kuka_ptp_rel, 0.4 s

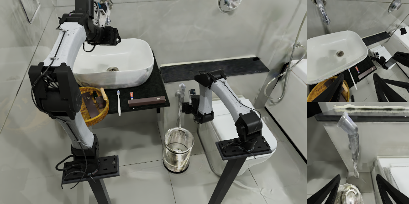R joints 12 171 65 79 11 5, 479 -239 -190, 90 -1 -45, 0 -100 1, 80. L joints -11 82 91 -48 19 3, 381 181 339, 66 -45 -61, -45 -88 16, 67. Camera -445 141 773, 71 -11 -70, -16 -99 0

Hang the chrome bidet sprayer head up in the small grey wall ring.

R: PTP_REL {A1 -0.03, A2 0.10, A3 0.20, A4 -0.03, A5 -0.01, A6 -0.01}
R: GRIP(80.4)
L: GRIP(67.9)
